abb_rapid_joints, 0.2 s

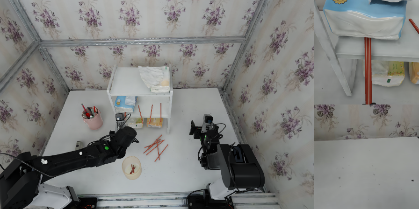R joints -1 89 13 65 0 2, 367 -313 126, 98 -3 -19, -4 -100 -4, 93. L joints -53 82 47 -5 -48 -32, 315 91 178, 90 5 -43, 5 -100 -1, 2. Camera -128 -65 875, 64 -1 -77, -2 -100 0
T_ROB_R: MoveAbsJ [-1.3,89.3,12.7,65.1,0.1,2.3], vmax, fine, tool0;
T_ROB_R: g_MoveTo 93.4;
T_ROB_L: MoveAbsJ [-53.2,82.5,47.1,-5.4,-48.2,-32.5], vmax, fine, tool0;
T_ROB_L: g_MoveTo 2.4;

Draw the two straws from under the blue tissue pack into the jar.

T_ROB_L: MoveAbsJ [-62.3,77.5,52.0,-36.9,-47.8,-53.2], vmax, fine, tool0;
T_ROB_L: g_MoveTo 0.0;
